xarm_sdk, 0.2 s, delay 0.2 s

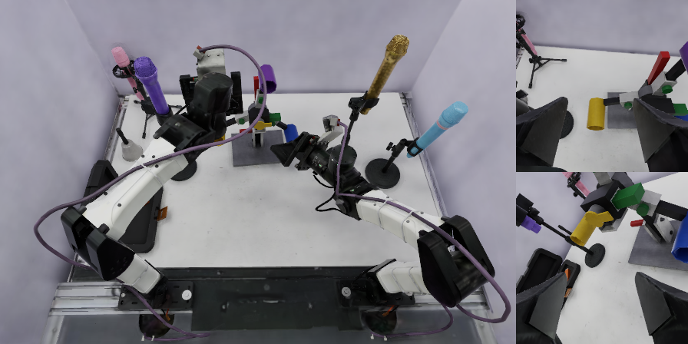R 344 -57 237, 78 62 -8, 43 -62 -66, 80. L 411 121 373, 96 9 -27, 9 -100 0, 79. Camera -157 12 948, 51 1 -86, -1 -100 -1
right.set_servo_cartesian([343.5, -56.5, 237.4, -97.0, -48.3, -46.1])
right.set_gripper_position(737)
left.set_servo_cartesian([410.8, 121.0, 373.4, 179.2, -74.1, 6.1])
left.set_gripper_position(731)

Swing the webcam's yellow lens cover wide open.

right.set_servo_cartesian([366.7, -39.3, 251.9, -101.4, -68.6, -33.6])
right.set_gripper_position(735)
left.set_servo_cartesian([405.7, 127.7, 389.3, 177.9, -75.6, 7.2])
left.set_gripper_position(742)
